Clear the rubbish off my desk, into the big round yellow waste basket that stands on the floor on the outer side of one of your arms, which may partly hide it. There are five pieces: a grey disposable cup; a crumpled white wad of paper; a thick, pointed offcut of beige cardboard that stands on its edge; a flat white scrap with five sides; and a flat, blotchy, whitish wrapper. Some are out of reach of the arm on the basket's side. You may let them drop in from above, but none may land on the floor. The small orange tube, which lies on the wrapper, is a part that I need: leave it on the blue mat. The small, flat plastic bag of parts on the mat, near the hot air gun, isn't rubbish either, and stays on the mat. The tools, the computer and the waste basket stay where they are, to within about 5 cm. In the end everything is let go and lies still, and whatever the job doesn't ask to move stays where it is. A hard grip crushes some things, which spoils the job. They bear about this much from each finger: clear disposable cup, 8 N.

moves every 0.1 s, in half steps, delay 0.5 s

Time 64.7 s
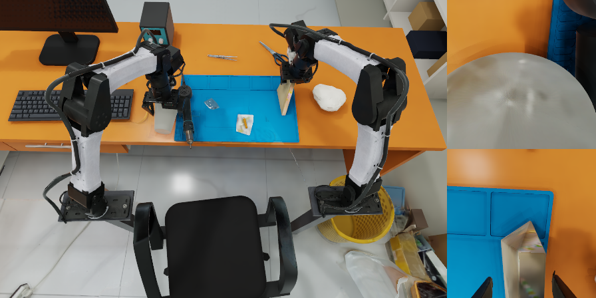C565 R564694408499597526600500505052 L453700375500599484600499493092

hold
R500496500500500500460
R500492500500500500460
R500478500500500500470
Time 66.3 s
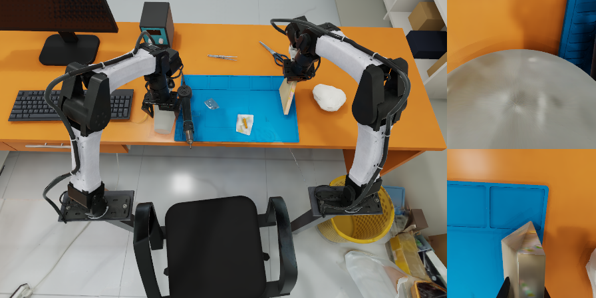C565 R565689406500598522600499505019 L451702374499598482600500492083

R495470512508500502490
R495472512508500502490
R495472512508500502490
R495474510506500502490
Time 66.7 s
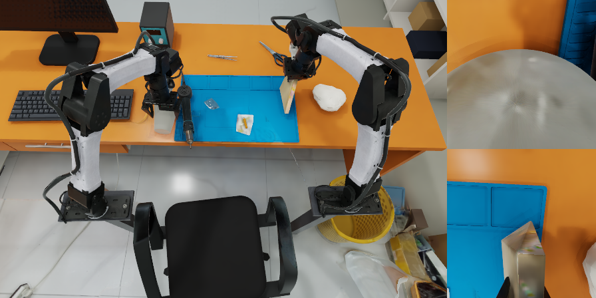C565 R565687406500597522600499505019 L451702374499598482600500492083

R498480506
R498488502
R500494500
R500494500
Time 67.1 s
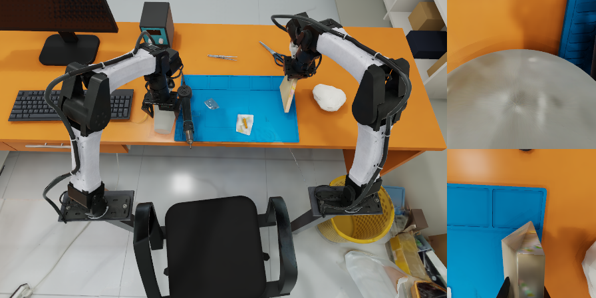C565 R565686407500597524600499505019 L451702374499598482600500492083

R500494498
R500494500
R500494500
R500494500
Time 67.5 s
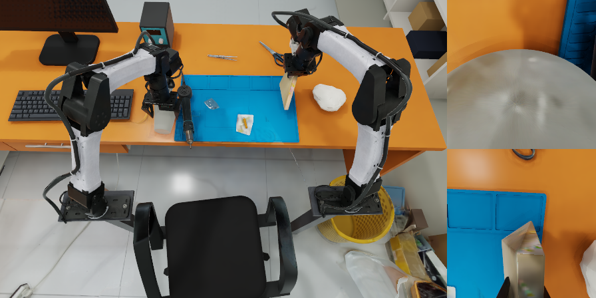C565 R564685408499597525600500505019 L451702374499598482600500492083

R500494500
R500494500
R500496500
R500494500
R500496500 L500500500500500500495
R500496500 L500500500500500500495
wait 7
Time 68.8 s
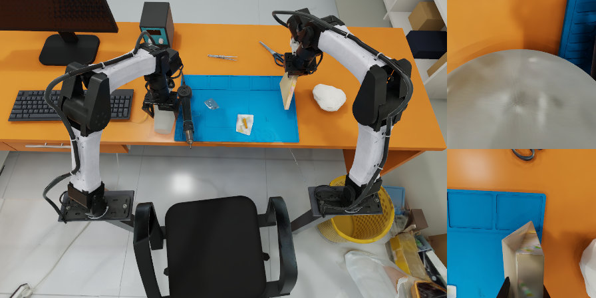C565 R564684408499597525600500505019 L451702374499598482600500492080

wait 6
L500488500
L500476500
L502438502
L502400504
L509404517508500494500
L509426519512500493500
L505450512510500495500
L506460508508500494500
L505462510508500494500
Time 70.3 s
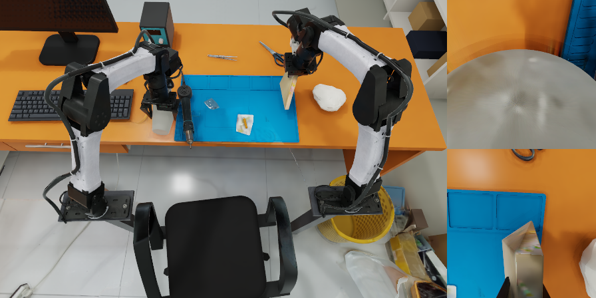C565 R564684408499597525600500505019 L450696372496597477600502492080

L505464510508500494500
L506466508508500494500
L506468508508500494500
L504470506508500496500
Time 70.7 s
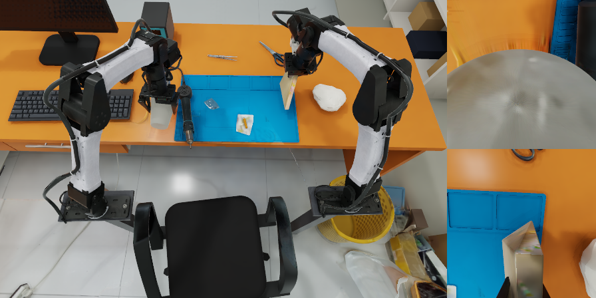C565 R564684408499597525600500505019 L451691373497598478600501492080

L504474504506500496500
L502482502
L502492500
hold
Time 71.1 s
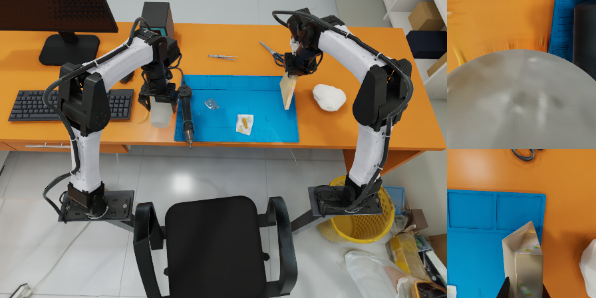C565 R564684408499597526600500505019 L451690374498598479600501492080

hold
hold
R504492496 L506492500502502500500
R508482492500502500490 L512482501504504500500
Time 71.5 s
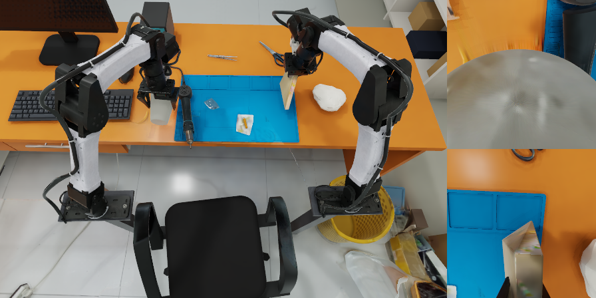C565 R564684408499597526600500505019 L451687375499598482600499492080

R521458483500506500490 L530462506512508499500
R531436476500508500490 L544448508518512499500
R541424474504512502490 L564448509526518497500
R543422476508516502490 L569456512530520498500
R550430473508518502490 L571468514534520498500
R556442465504520502490 L575474520538520498500
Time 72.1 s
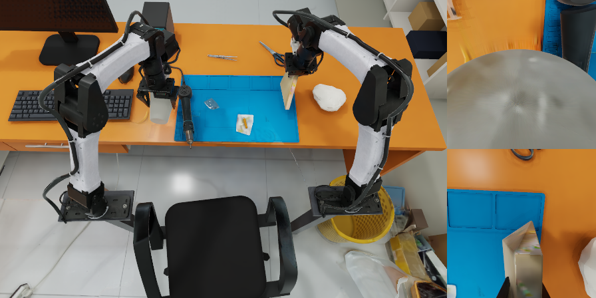C565 R566683406500597524600499504019 L452684375500599484600499492080

R562462457500522500490 L577478520540520496500
R567478451498522498490 L579480520540520496500
R567486449498522498490 L577482520538520494500
R569488448498522498490 L575488518538520494500
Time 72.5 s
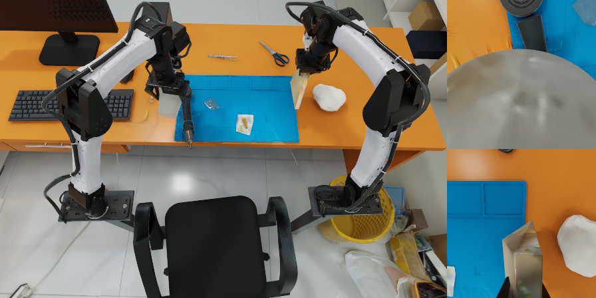C565 R573671401500597525600500498019 L464676376503600497598496480080

R571492448498522498490 L573494518538520494500
R569496448496522498490 L569502512536522496500
R569500448496522498490 L570510508534524498500
R569502448496522498490 L570514508532524498500
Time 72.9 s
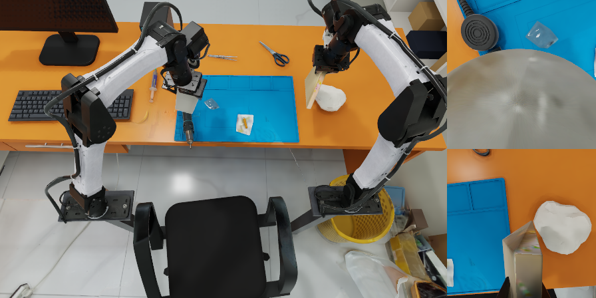C565 R584665394503596526599501487019 L479673378511598517594495467080

R569504448496522500490 L570514508532524496500
R569506448496520500490 L570514508532524494500
R567508447496520500490 L570516506532524494500
R563508447496518500490 L570516504532524494500
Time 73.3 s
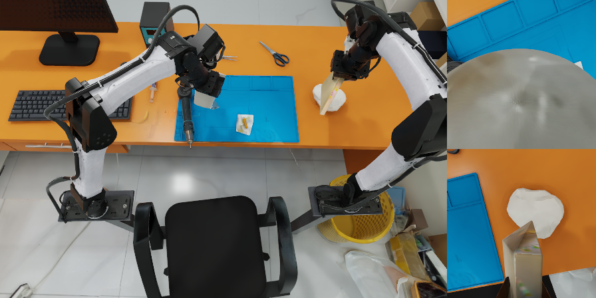C565 R596663385506596526597501475019 L494671382524590535589494456080

R563508449496516500490 L572520504530524494500
R563510449496514500490 L572528504528524493500
R561512449494512502490 L574540504526524491500
R559514449494512502490 L576560502524524493500
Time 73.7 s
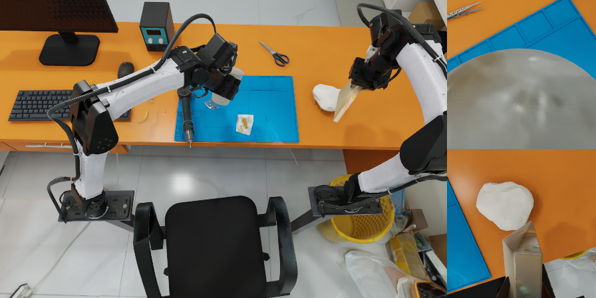C565 R609663377510596526592501461019 L508670385539579547582494444080

R559516451496512502490 L580584498520526497500
R557518451496512504490 L582604496516526499500
R557520453496510504490 L582616494514528497500
R556522457498510504490 L581618492512526497500
